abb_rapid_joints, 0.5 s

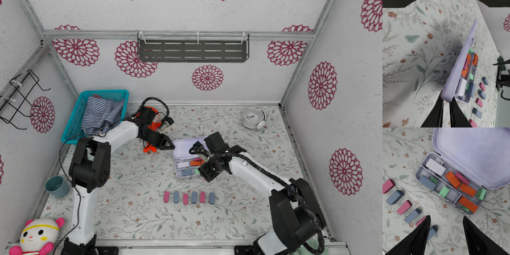R joints 28 91 60 -38 -8 -14, 302 -121 84, 28 28 -92, 69 -72 0, 59. L joints -19 131 101 -41 44 12, 431 32 63, 1 -72 -69, -64 -53 55, 11. Camera -111 -50 875, 63 -1 -78, -1 -100 0
T_ROB_R: MoveAbsJ [27.9,91.0,60.5,-38.0,-7.9,-13.8], vmax, fine, tool0;
T_ROB_R: g_MoveTo 59.3;
T_ROB_L: MoveAbsJ [-19.1,131.0,100.8,-40.8,43.8,12.0], vmax, fine, tool0;
T_ROB_L: g_MoveTo 10.8;

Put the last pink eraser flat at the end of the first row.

T_ROB_R: MoveAbsJ [30.7,105.2,69.5,-25.8,5.8,19.9], vmax, fine, tool0;
T_ROB_R: g_MoveTo 60.0;
T_ROB_L: g_MoveTo 5.9;
